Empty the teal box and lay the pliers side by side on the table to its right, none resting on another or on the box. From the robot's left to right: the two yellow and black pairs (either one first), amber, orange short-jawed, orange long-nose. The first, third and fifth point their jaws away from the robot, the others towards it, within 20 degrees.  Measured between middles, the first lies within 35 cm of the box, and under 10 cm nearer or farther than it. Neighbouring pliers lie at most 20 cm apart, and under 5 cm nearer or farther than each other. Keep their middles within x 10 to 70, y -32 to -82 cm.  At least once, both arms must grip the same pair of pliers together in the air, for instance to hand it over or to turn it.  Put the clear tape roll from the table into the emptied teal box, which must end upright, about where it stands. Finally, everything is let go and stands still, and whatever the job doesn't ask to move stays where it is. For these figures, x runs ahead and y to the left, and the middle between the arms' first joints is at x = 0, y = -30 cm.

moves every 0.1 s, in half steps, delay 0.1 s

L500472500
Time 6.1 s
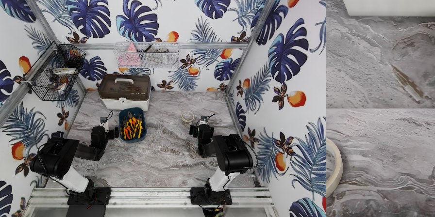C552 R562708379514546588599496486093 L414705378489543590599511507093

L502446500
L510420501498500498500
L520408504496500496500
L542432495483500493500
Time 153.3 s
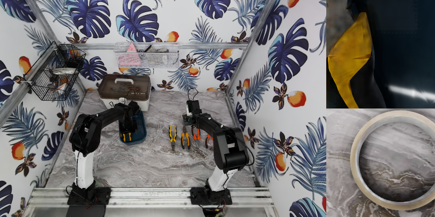C552 R542702386494584555599499513032 L448717369492600498597508523013

L510472521508496499490
L510472525512496497490
L510472529512496497490
L512472529512496497490
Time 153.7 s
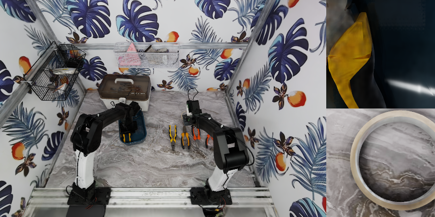C552 R542702386494584555599499513032 L448717368490599495597511522013

L512474527512496497490
L508484519510498497490
L505492510
L504494506
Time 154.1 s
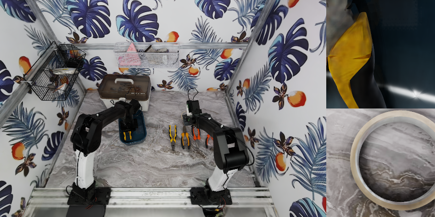C552 R542702386494584555599499513032 L449714370491600499597509524013

L504494506
L504494506
L502496506
L502496504
L500496502
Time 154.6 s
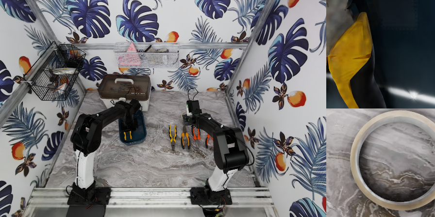C552 R542702386494584555599499513032 L449714371491600499597509524013

L500496500
L500496500
L498496498
L498496498
L498496498
L498496498
hold
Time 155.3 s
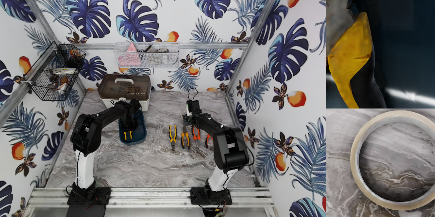C552 R542702386494584555599499513032 L449714371491600500597508524013

hold
hold
hold
hold
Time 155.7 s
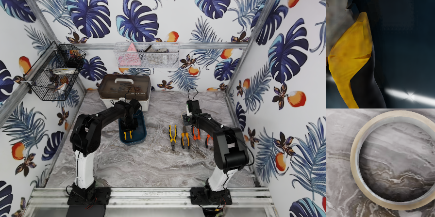C552 R542702386494584555599499513032 L449713371491600501597508524013

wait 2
L504474502
L508446501
L516422503
L524406504
L539414491500504498490
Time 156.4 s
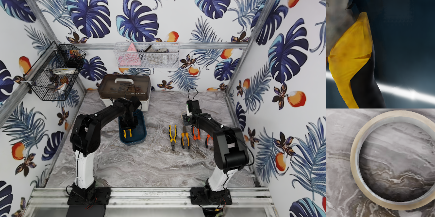C552 R542702386494584555599499513032 L450707372492600501597508524013

L548428478496506500490
L561452465494508500490
L569472463494508500490
L575492462492508501490
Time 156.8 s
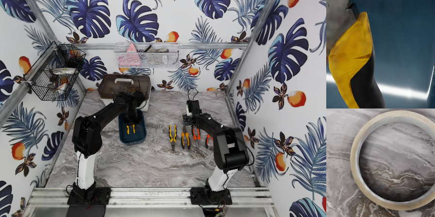C552 R542702386494584555599499513032 L459695371493600504598506519013

L577504464492506501490
L580514470492506501490
L580524470490506501490
L580530470490506501490
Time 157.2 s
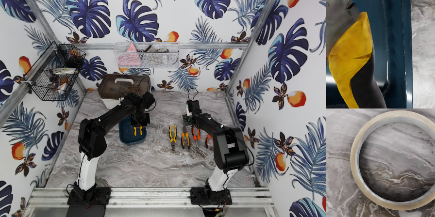C552 R542702386494584555599499513032 L470692366494600506599505513013

L582528470490508499490
L582530468490508499490
L584534467490508499490
L580544468490506501490
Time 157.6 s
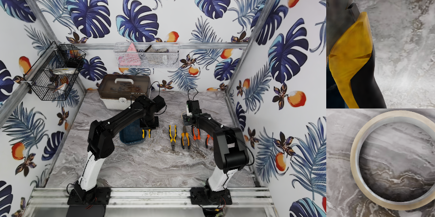C552 R542702386494584555599499513032 L482693362495600505600504506013

L578554468490506501490
L570564469490506501490
L566572471490506501490
L555580480492504501490
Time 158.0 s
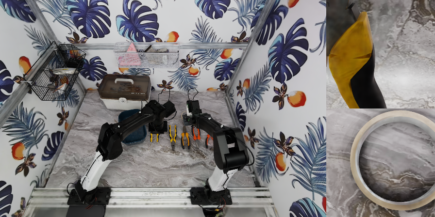C552 R542702386494584555599499513032 L494697358496600505600504500013

L545580488
L534576493
L522572494
L516570495494498500490
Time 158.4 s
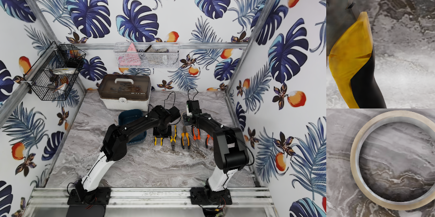C552 R542702386494584555599499513032 L500705356496600504600504497013

L514568495494498500490
L513560493494498500490
L512556493494498500490
L511554491494498500490
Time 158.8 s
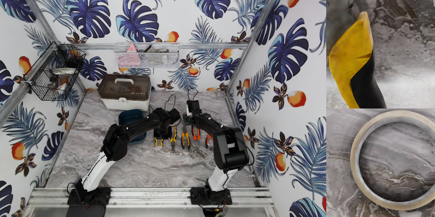C552 R542702386494584555599499513032 L501710356497600505600503497013

L509556491492500501490
L509550489492500503490
L509548489492500503490
L507550489492500503490
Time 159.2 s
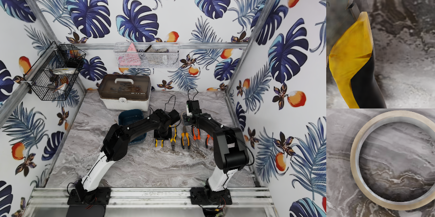C552 R542702386494584555599499513032 L501712356497600505600503498013

L507548489492500503490
L505546488492500503490
L505542488492500503490
L505540488492500503490
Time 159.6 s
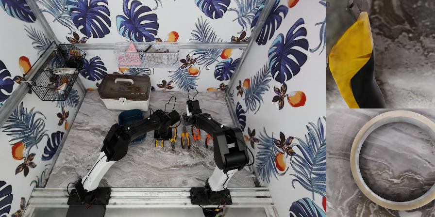C552 R542702386494584555599499513032 L501713356498600505600503498013

L507536489492500503490
L507536489492500503490
L505532490492500503490
L506518494
